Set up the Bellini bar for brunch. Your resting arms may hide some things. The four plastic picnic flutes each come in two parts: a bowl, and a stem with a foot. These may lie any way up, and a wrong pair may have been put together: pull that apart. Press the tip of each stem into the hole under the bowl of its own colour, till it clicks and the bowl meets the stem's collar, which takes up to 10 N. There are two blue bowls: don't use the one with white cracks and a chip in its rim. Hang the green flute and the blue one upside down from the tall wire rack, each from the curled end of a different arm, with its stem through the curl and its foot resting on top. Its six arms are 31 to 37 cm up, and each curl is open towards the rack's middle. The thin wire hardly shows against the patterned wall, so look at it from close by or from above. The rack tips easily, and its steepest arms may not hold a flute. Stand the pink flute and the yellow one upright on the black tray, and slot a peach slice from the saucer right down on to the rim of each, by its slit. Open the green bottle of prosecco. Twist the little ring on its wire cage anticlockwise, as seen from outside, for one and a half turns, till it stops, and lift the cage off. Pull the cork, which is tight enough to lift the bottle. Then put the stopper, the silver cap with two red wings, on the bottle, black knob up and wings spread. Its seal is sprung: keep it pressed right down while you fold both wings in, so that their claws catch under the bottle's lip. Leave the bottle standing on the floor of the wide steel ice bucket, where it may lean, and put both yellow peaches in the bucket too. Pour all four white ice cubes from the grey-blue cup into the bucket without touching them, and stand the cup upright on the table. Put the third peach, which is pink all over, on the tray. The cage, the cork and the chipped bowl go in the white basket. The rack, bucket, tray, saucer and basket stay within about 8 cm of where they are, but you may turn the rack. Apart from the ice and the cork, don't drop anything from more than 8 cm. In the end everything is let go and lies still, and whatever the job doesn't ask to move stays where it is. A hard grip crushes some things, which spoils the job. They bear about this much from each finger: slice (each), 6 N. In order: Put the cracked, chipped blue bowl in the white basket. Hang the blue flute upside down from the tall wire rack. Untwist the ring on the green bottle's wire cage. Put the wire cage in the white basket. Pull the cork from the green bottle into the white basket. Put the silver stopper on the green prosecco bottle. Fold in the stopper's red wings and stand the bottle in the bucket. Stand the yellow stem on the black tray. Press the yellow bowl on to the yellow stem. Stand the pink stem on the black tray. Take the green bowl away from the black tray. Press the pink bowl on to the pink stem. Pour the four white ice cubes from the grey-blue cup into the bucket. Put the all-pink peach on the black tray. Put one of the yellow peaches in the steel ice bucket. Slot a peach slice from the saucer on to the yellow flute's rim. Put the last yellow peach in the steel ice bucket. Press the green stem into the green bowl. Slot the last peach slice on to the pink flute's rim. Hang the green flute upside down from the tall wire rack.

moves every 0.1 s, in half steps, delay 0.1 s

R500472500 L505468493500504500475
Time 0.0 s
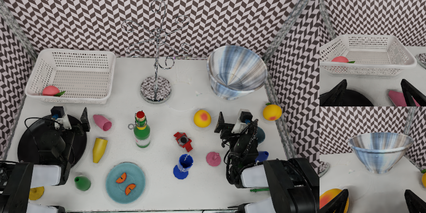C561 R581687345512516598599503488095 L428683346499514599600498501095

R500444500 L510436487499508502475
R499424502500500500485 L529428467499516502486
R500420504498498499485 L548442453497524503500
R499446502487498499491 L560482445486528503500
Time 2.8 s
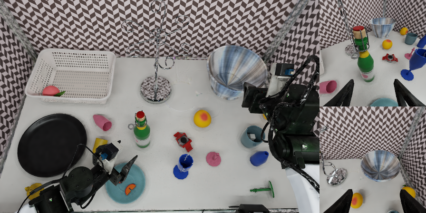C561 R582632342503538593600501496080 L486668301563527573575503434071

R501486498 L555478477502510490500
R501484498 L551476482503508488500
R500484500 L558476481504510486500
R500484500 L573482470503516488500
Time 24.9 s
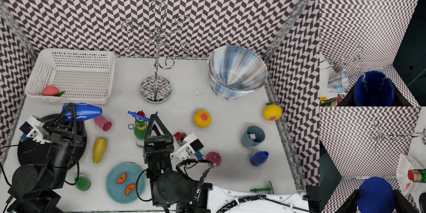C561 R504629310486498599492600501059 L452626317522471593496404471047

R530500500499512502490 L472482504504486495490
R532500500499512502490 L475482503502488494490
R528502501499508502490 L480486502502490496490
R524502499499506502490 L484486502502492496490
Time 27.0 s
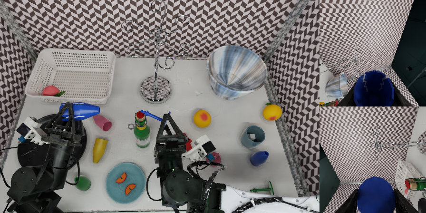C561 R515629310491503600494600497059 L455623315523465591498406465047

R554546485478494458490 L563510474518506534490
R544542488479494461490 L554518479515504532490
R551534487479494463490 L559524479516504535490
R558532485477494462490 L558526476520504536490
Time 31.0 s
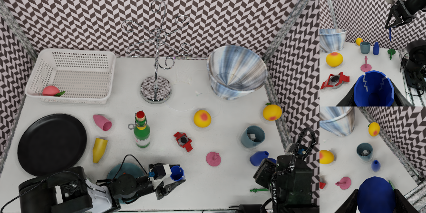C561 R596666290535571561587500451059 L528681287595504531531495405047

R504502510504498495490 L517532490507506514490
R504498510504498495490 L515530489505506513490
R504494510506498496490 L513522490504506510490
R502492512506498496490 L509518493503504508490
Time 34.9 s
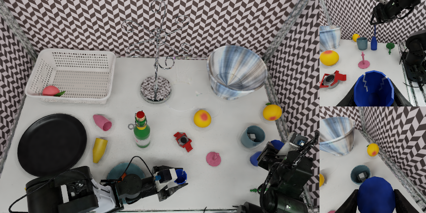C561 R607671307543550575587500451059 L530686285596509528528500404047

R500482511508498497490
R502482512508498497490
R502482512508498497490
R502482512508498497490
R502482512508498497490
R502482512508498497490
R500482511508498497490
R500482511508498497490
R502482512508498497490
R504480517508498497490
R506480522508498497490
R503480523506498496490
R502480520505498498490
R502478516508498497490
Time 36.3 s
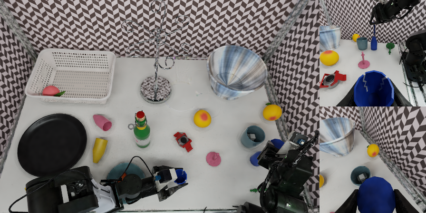C561 R607671308543550575587500451059 L530686285596509528528500404047

R503476514508498497490
R503474514508498497490
R504474512508498497490
R501474513508498497490
R501474513508498497490
R501474513508498497490
R504474512508498497490
R504476512508498497490
R501474513508498497490
R501474513508498497490
R501474513508498497490
R503474514508498497490
R503470514508498497490
R504464517509498495490
R502464516509498495490
R502462516509498495490
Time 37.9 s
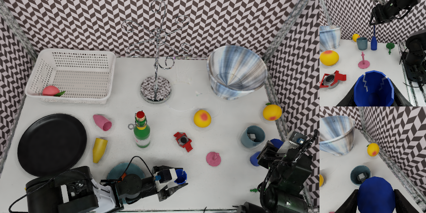C561 R607672308543551575587499451059 L530686285596509528528500404047

R503462514510498496490
R503462514509498495490
R503464514509498495490
R503464514509498495490
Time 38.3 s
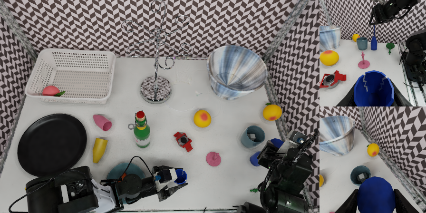C561 R607671308543551575587499451059 L530686285596509528528500404047

R503466514509498495490
R503466514509498495490
R504466512509498495490
R504466512509498495490
R503466514509498495490
R501466513510498496490
R503466514510498498490
R504466512510500498490
R503464514509498495490
R502464516509498495490
R503462514509498495490
R505464513509500495490
R504464512509500495490
R504466512509500495490
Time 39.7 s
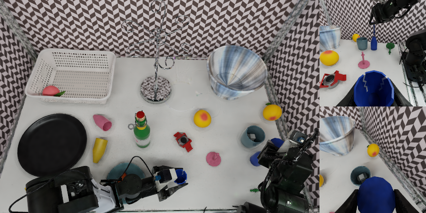C561 R608671308543551575587499451059 L530686285596509528528500404047

R504466512509500495490
R504466512509498495490
R503466514508498497490
R503466514508498497490
R501466513508498497490
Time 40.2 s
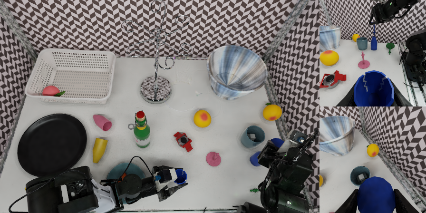C561 R608671308543551575587498451059 L530686285596509528528500404047

R501468513510498498490
R501468513510498498490
R502468512510498498490
R501468513510498498490
R501476513509498495490
R500484511509498495490
R502492512508498497490
R502500510508498497490
R502506510508498497490
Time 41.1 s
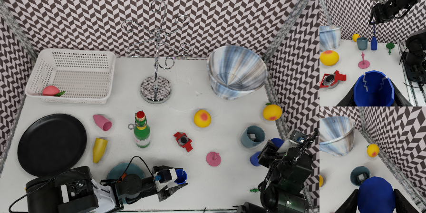C561 R608672308543551575587498451059 L530686285596509528528500404047

R500506511508498497490
R500506511509498495490
R502504512509498495490
R504498512508500497490
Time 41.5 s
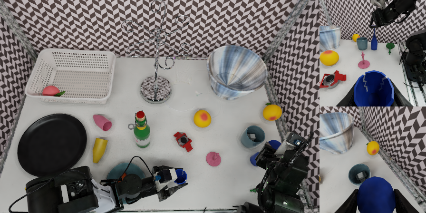C561 R608675308543549576587499451059 L530686285596509528528500404047

R502498510
R498518499495500502490
R495540491487498505490
R493560486479498509490
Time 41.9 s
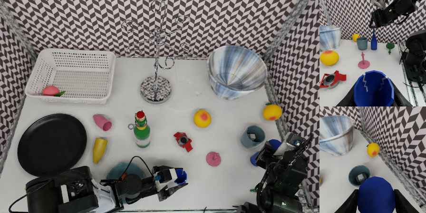C561 R608675309543548576587499451059 L530686285596509528528500404047

R490582478471498512490
R486602470462498514490
R481622462454498518490
R485614468456498517490
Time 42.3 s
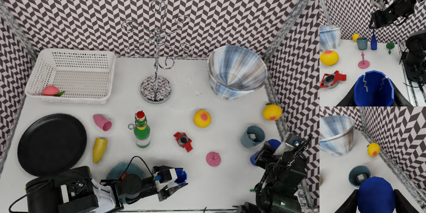C561 R608676309543548576587499452059 L530686285596509528528500404047

R488604471459498515490
R483604467457498515490
R474604463456498517490
R475604455456498517490
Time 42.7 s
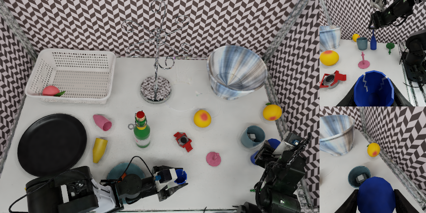C561 R608676310543548577588499452059 L530686285596509528528500404047

R480604448456500517490
R488604450458500517490
R493604454458500517490
R493572469469498513490
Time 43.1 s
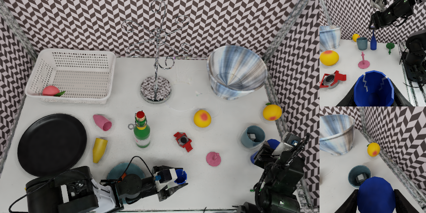C561 R608676310543547577587499452059 L530686285596509528528500404047

R492540482480498507490
R494508493491498501490
R497478503502500496490
R499482502
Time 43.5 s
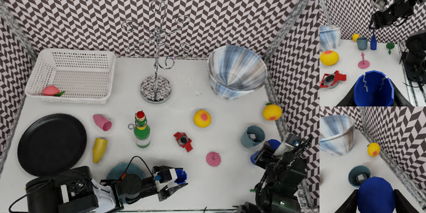C561 R608676309542548577588500452059 L530686285596509528528500404047

R502482501
R504482502
R501484503
R503482503
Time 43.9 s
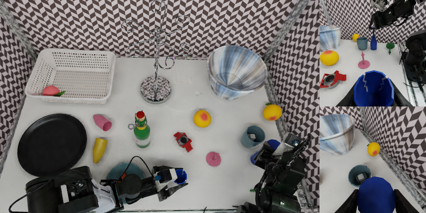C561 R608676309543548577588499452059 L530686285596509528528500404047

R503484503
R503484503
R503482503
R503484503
R503484503
R503484503
R503482503
R503484503
R503484503
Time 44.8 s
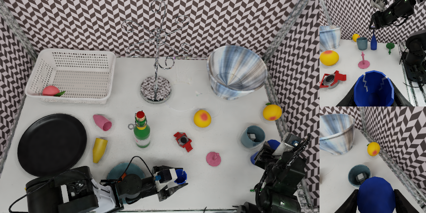C561 R608676309543548576588498452059 L530686285596509528528500404047

R503484503
R502484505
R502466505
R502448505
R502432505
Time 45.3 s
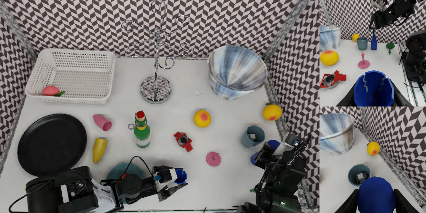C561 R608675309543550575587498452059 L530686285596509528528500404047

R502424505507500499490
R502444505
R500466504
R500484506
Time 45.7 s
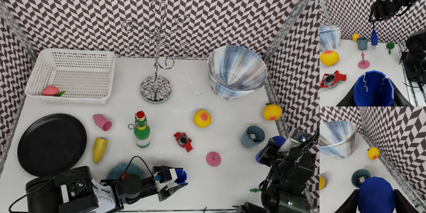C561 R608668309543548576587498451059 L530686285596509528528500404047

R500484506
R501480509
R501478509
R501478509505498498490
